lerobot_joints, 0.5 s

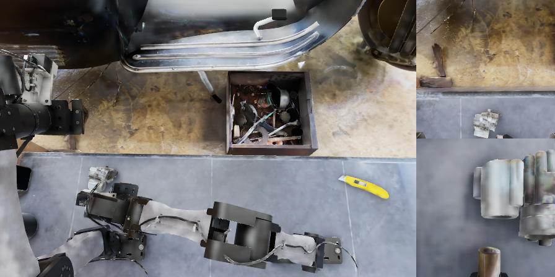R joints 80 130 93 -20 17 -10, 143 262 27, 37 46 -81, 93 -19 32, 15. L joints 12 77 98 -83 6 11, 279 313 307, 46 0 -89, -1 -100 -1, 92. Camera 44 -5 885, 30 1 -95, 2 -100 0
{"right_j1.pos": 79.7, "right_j2.pos": 129.8, "right_j3.pos": 93.3, "right_j4.pos": -20.1, "right_j5.pos": 17.0, "right_j6.pos": -9.8, "right_grip.pos": 16, "left_j1.pos": 11.6, "left_j2.pos": 77.0, "left_j3.pos": 97.7, "left_j4.pos": -83.3, "left_j5.pos": 5.9, "left_j6.pos": 10.9, "left_grip.pos": 100}

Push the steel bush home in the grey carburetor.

{"right_j1.pos": 79.6, "right_j2.pos": 131.8, "right_j3.pos": 96.1, "right_j4.pos": -20.1, "right_j5.pos": 17.9, "right_j6.pos": -9.4, "right_grip.pos": 9, "left_j1.pos": 11.6, "left_j2.pos": 77.0, "left_j3.pos": 97.7, "left_j4.pos": -83.3, "left_j5.pos": 5.9, "left_j6.pos": 10.9, "left_grip.pos": 100}
